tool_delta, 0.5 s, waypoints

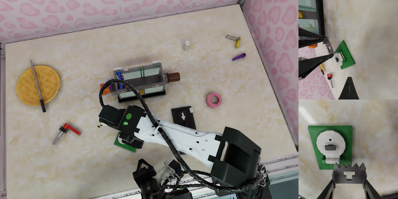R -39 715 72, 0 100 -2, 35 2 94, 45. L -24 712 -26, -29 66 70, 30 75 -59, 0. Camera 767, 0 96 28, 100 0 0

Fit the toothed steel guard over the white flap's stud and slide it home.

R526477502498502501489 L492493508507497504500
